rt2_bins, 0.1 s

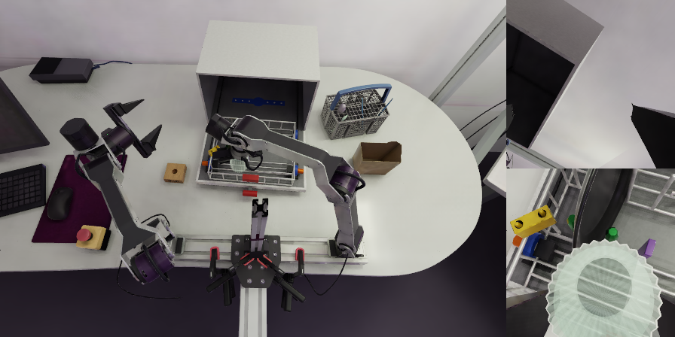R 261 62 183, 35 9 -93, 25 -97 0, 64. L 298 309 338, 84 -53 -11, 34 36 87, 87. Camera -188 14 920, 48 0 -88, 2 -100 1

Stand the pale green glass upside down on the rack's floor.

0 128 128 124 129 128 128 190 128 128 128 128 128 128 5
